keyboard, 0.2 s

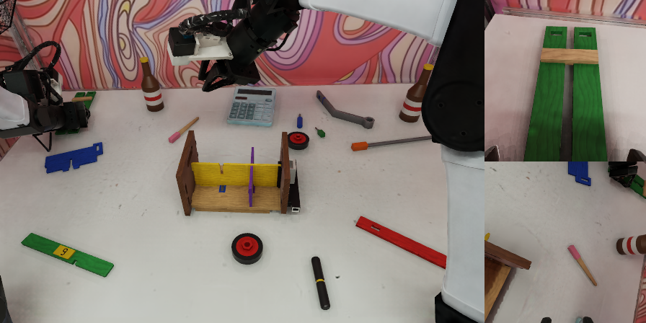R -70 275 511, -66 72 22, -29 -51 81, 19. L -471 471 707, -10 51 85, 99 1 11, 83. Camera 495, -2 68 74, 100 3 0

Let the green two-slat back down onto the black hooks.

L> f3 w5
